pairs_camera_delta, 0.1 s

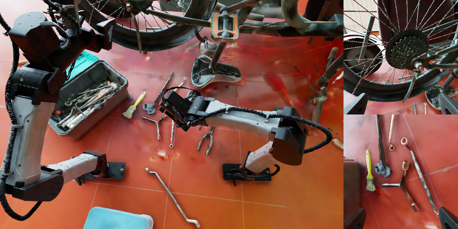R 8 -2 802, -26 -3 96, 75 62 22, 93. L -204 -264 524, 39 -80 46, 92 34 -19, 93. Camera 860, -1 -45 -89

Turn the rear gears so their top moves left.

done
